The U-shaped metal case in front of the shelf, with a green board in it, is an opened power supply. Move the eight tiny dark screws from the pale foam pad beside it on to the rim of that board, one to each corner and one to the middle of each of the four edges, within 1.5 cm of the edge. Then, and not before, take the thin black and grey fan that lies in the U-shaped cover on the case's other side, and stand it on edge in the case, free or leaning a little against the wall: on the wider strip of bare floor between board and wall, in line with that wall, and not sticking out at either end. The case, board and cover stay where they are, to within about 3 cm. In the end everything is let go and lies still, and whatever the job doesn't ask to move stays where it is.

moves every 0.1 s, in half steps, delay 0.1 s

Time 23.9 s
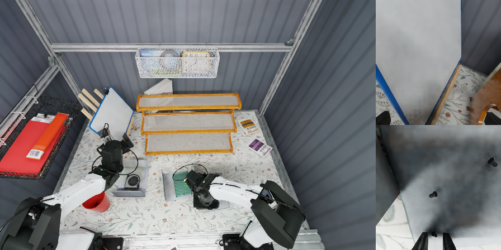C551 R521717310501600500600499497016 L416672373469528591591480537092

R495508506
R495506506
R495506506
R495506506499498497495
R495506506499498497495
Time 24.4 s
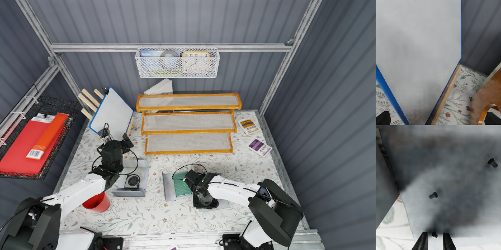C551 R521717310502600499600498497015 L416672373469528591591480537092

R496506504499498497495
R498506504501500498495
R498506504500500500495
R501506503503500499495
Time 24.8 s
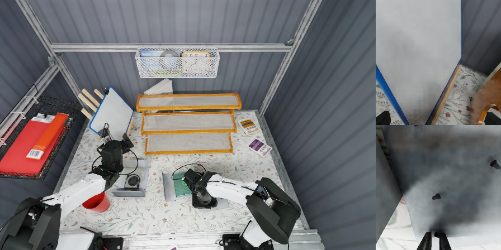C551 R521717310502600498600498497005 L416672373469528591591480537092

R502506501501498498495
R502506501
R502506501
R502506501
R506494505504500497507
R509482509507500495500
R505448525514494485500
R499416542521490475500
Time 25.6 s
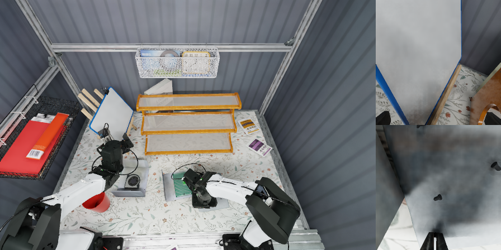C551 R521716311503600499600497497004 L416672373469528591591480537092

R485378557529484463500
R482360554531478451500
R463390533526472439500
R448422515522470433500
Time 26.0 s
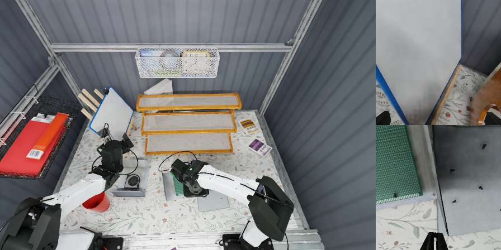C551 R509695322514598517599485506001 L416672373469528591591480537092

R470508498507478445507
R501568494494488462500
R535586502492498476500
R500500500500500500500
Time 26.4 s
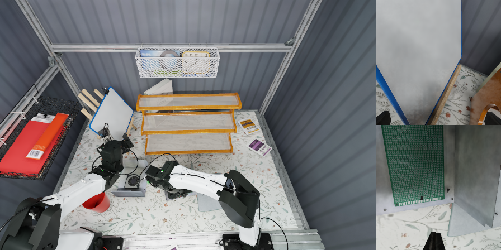C551 R502702321532593519592465516000 L416672373469528591591480537092

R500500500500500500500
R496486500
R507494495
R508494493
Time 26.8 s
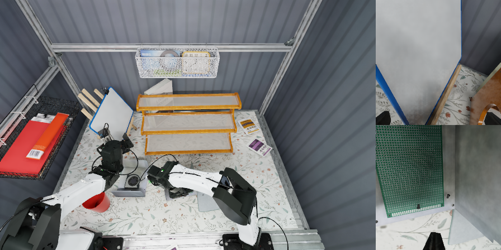C551 R502703323531593519593466515000 L416672373469528591591480537092

R508494493
R519504512498498486500
R529514532499498475500
R536528545495498464500
R543534553492500458500
R542528537491498464500
R537518520491498473500
